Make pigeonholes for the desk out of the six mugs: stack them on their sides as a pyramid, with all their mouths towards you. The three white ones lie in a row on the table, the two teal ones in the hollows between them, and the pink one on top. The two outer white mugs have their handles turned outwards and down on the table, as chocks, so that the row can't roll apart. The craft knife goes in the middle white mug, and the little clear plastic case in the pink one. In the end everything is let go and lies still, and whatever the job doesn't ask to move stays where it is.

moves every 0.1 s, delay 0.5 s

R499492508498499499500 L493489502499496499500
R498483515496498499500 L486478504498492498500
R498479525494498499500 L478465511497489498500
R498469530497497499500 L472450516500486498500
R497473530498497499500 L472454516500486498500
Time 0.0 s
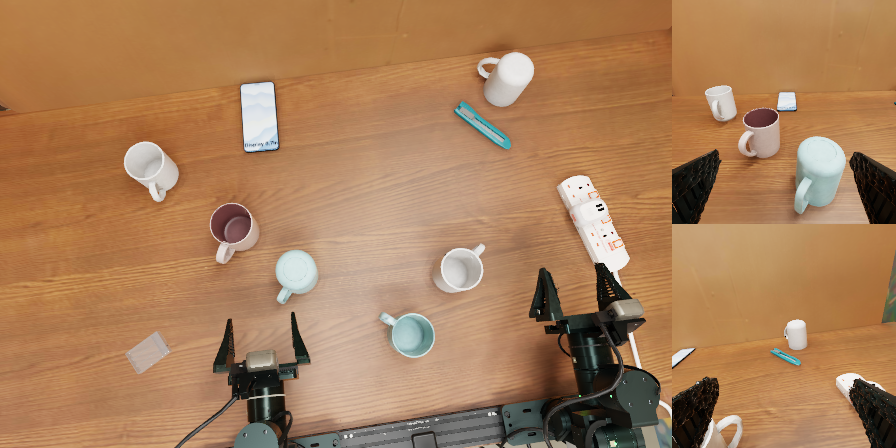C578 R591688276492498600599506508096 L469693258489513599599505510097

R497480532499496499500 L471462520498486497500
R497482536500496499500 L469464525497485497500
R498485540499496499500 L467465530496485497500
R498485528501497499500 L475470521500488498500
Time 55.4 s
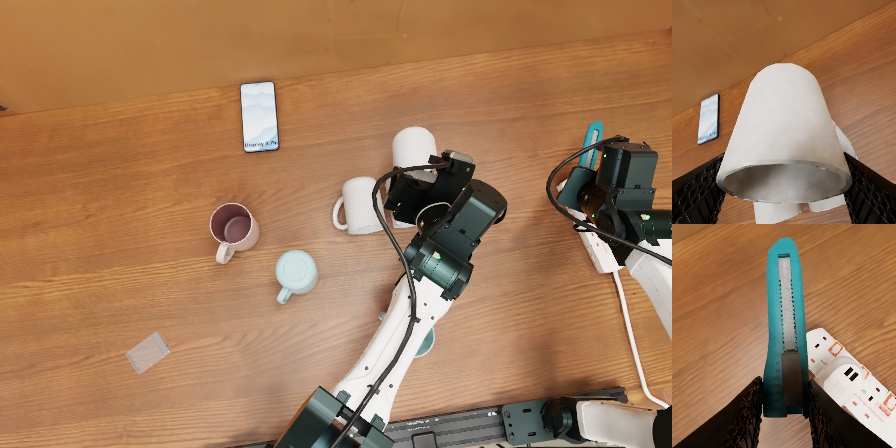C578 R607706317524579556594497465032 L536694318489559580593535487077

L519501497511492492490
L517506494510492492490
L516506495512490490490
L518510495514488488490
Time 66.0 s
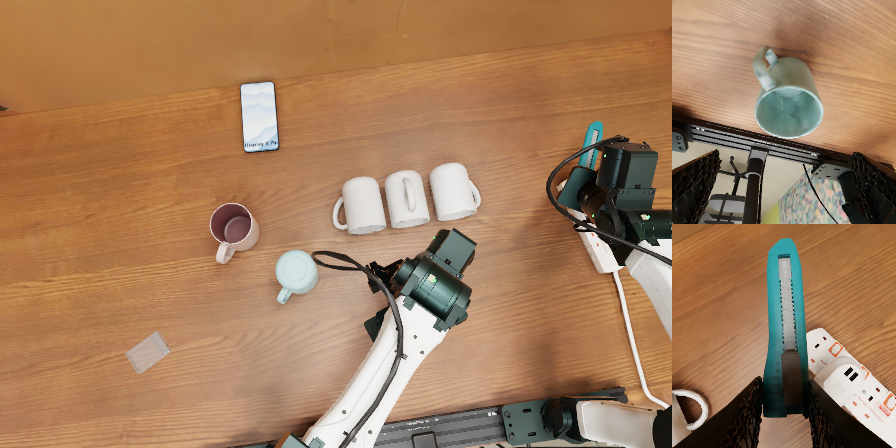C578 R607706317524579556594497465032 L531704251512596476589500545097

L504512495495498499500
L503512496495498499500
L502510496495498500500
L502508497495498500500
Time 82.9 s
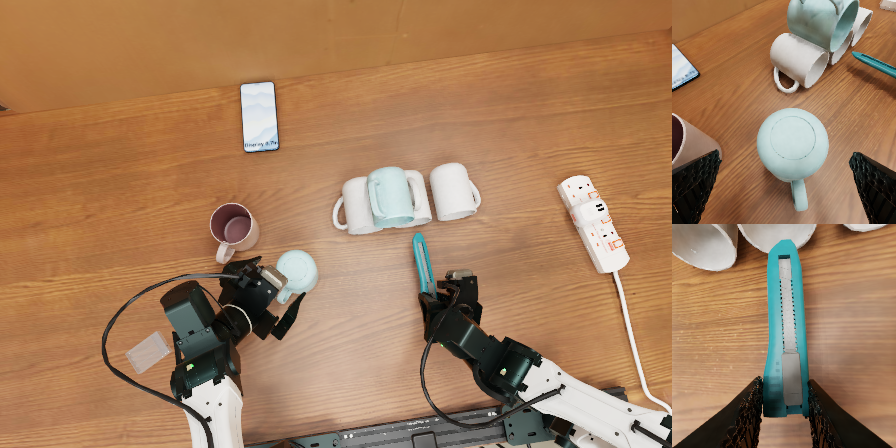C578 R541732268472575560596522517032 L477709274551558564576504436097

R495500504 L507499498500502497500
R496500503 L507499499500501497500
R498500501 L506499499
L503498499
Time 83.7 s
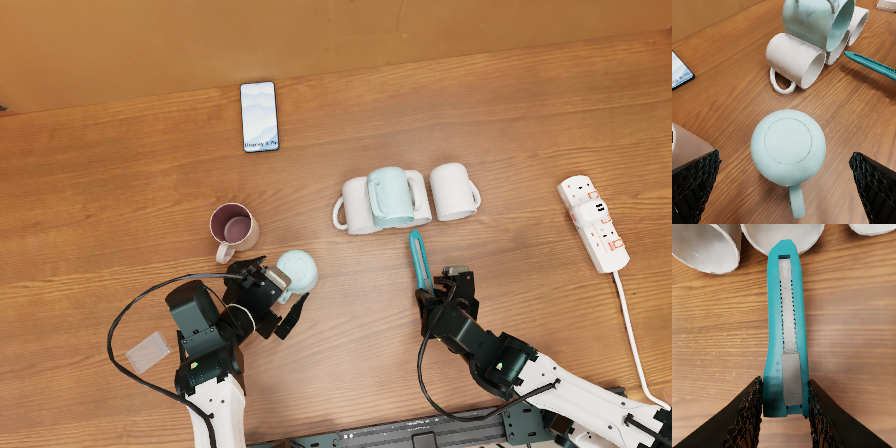C578 R539732269472575559596522518032 L479710274553557563576502434097

R499499507501501501490 L502512505
R498499513501501502490 L505525510499499501500
R496500523 L509537510496498500500
R495501529 L510543508494497499500
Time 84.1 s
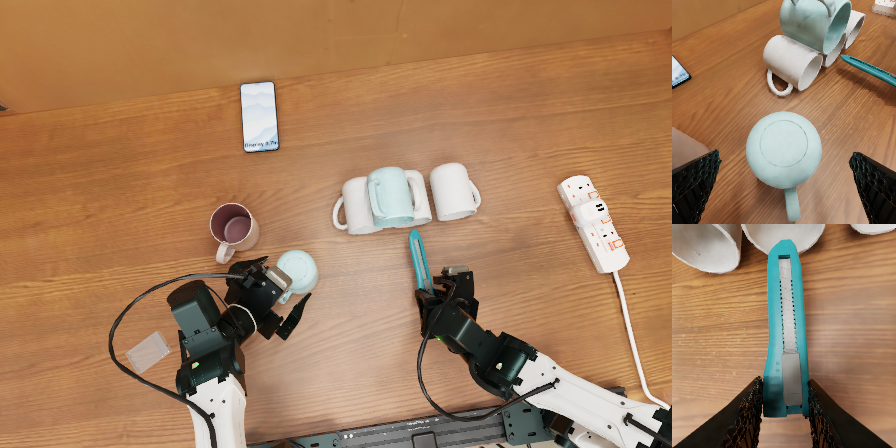C578 R539732269471575559596522518032 L479710274554557562575501434097

R493502533 L506535505495497499500
R493503531 L504527502495498499500
R493504526 L502519502497499500500
R495504515 L500513502
R496504511 L499509500497499501500
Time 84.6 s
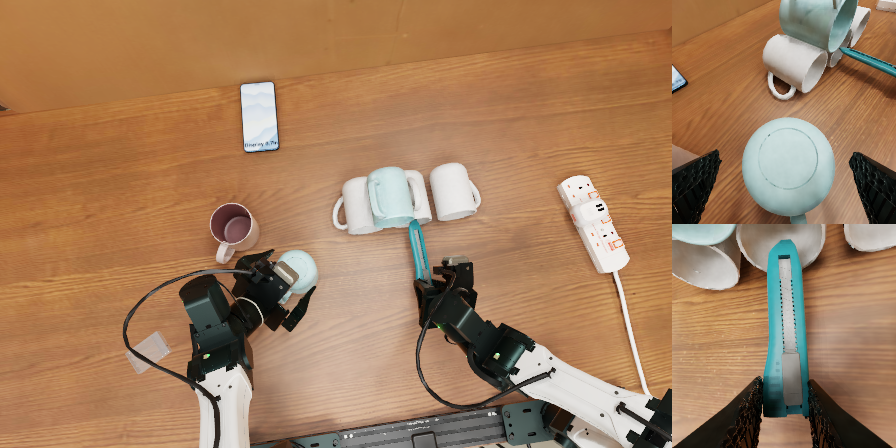C578 R538732276472574561596524515032 L482717278554554564574505433097

R496504510 L499506500498499501500
R497504512 L499505500
R497504510 L499505500
R497503508 L498505500
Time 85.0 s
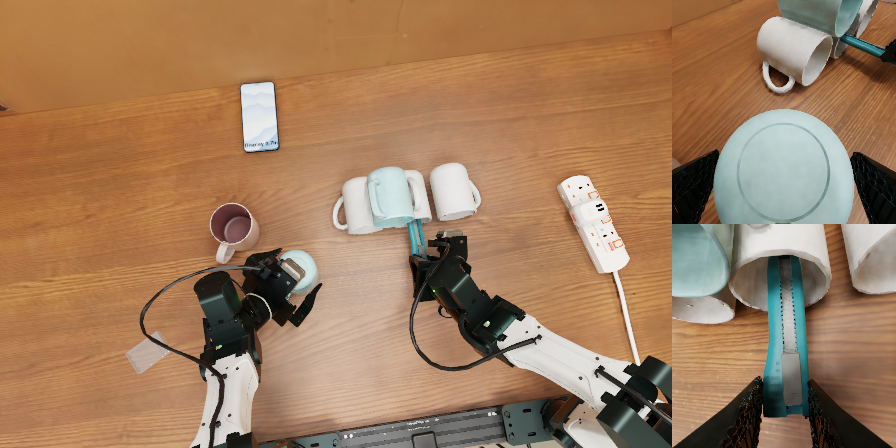C578 R536732287472574561596524515032 L484723279555555563575502434097

R497504506 L498505500
R498505506 L498504500
R498506506 L499502501
R499506504
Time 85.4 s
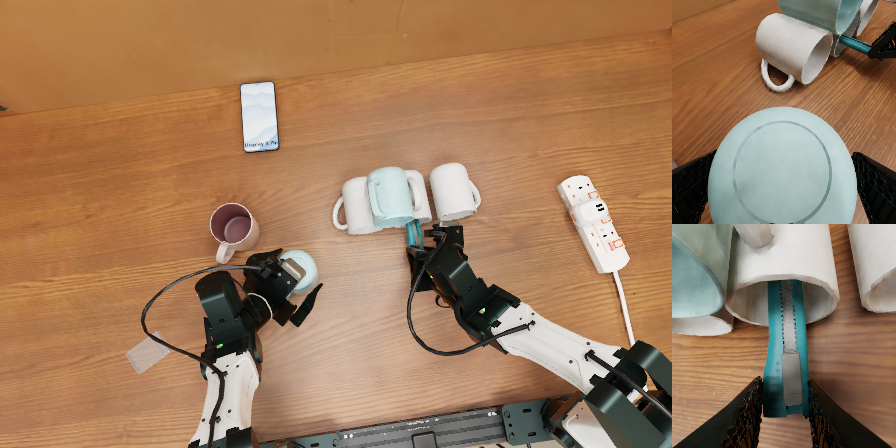C578 R536733291471574560596524516032 L484723279555555563575501434097

R499504501
R499502500
hold
hold
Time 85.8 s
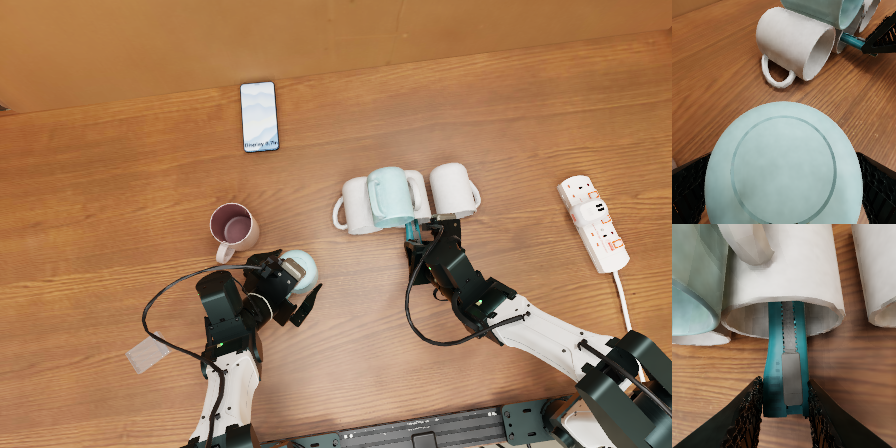C578 R535734293471574560596524516032 L483724279554556563575501434097

R500502499
R500502499
hold
hold
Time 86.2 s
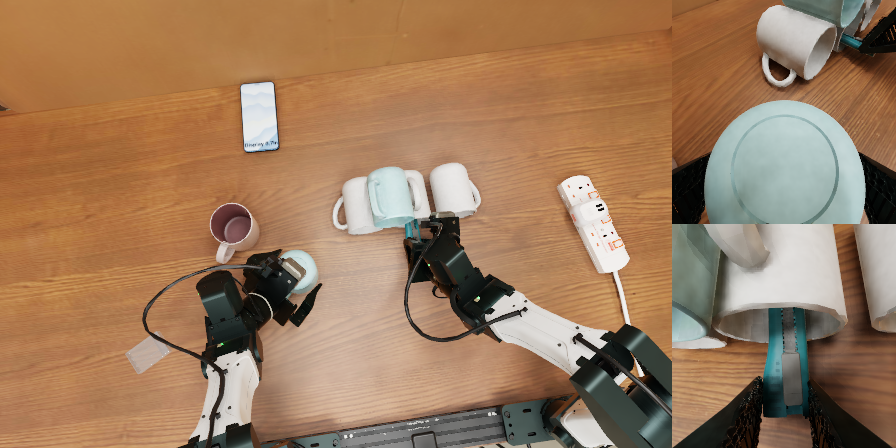C578 R535735294471574560596524517032 L483725279554556563575501434097

hold
R500500499500500500517 L500499500500500500460
R501500499500500500517 L500499500500500500460
R501500499500501500515 L500499500500500500460
L500499500500500500460
L500499500500500500460
L500499500500500500460
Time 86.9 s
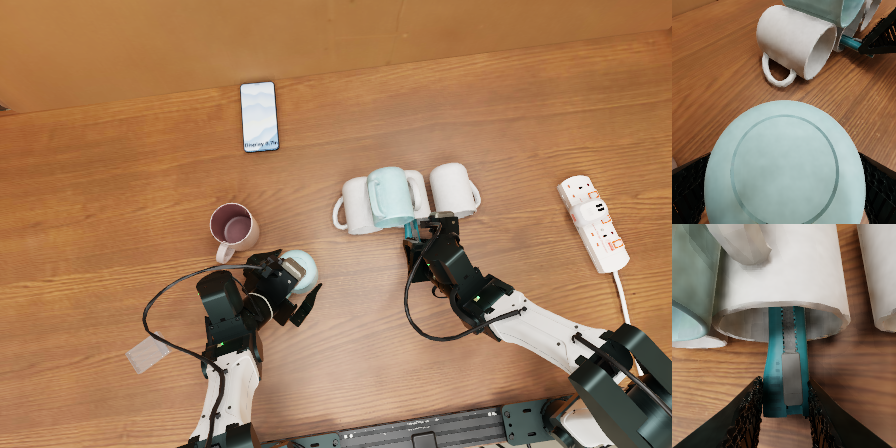C578 R535736294470575560596524517032 L483725279554556563575501434087

R503502495499501498500 L498492505502500501490
R505503490499501498500 L497484509504500502490
R506497485499502498500 L497476509504500502490
R507491480499502498500 L497468508505500502490
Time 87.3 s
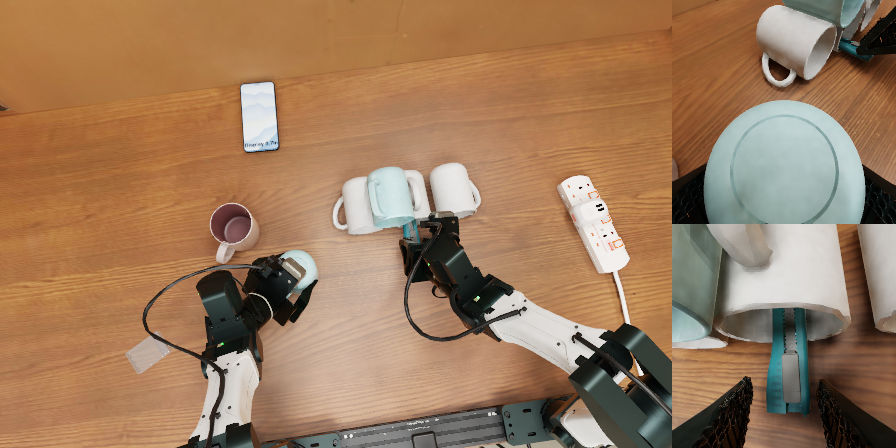C578 R534735294470574560595525517047 L483725279554556563575501434075

R506479472 L498459512504499501490
R505469468 L499454514501499500490
R506465467504500500500 L500458520496496498490
R507464469507499500500 L501463525493494497490
R507476477506499499500 L500472522495494498490
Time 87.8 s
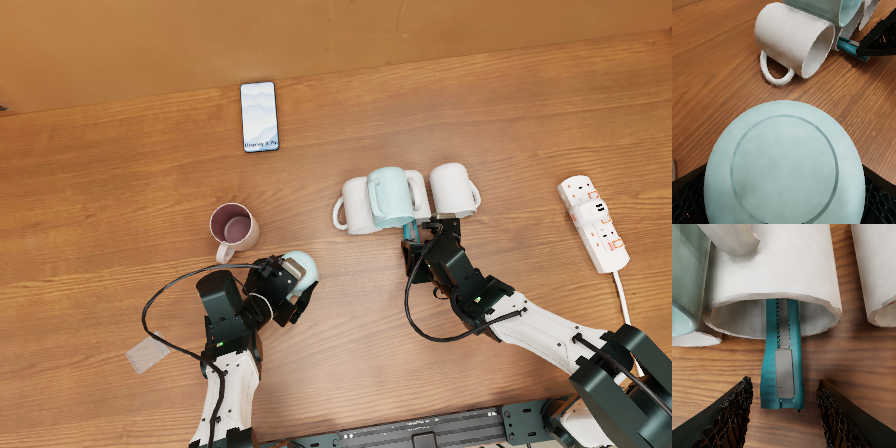C578 R536736292473576559596523515047 L484723278554558561575499434075

R508484487511497497540 L500472524492492497490
R509490493515495494540 L501471526487490496490
R509491494519492492528 L503463533486488496490
R508488496521492490510 L503459537487487496490
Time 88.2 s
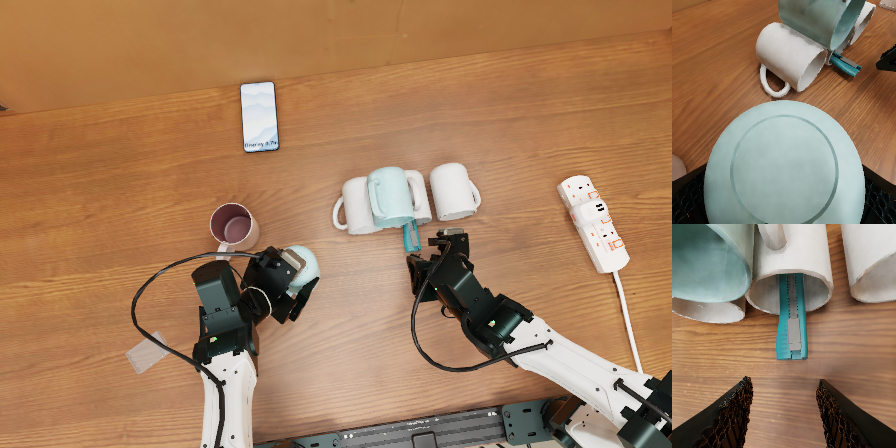C578 R537726284471575560596523517047 L485715280554561557576493435075

R508493496515494490505 L501468529492489497490
R508493496515494489500 L502470527492488497490
R507491496517494489500 L504468525489487496490
R506492495515495490500 L505469526492488497490
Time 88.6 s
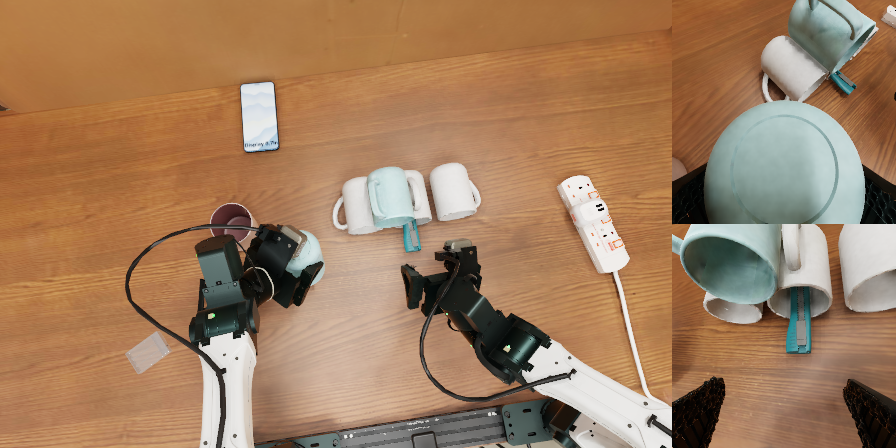C578 R537718281468564570595520525092 L487706287553569550580479444075

R506491495515495489500 L506465528493487497490
R506489495517495489500 L508464526490485496490
R505490495515496490500 L507468524493487497490
R505490494516496488500 L510467524493485496490
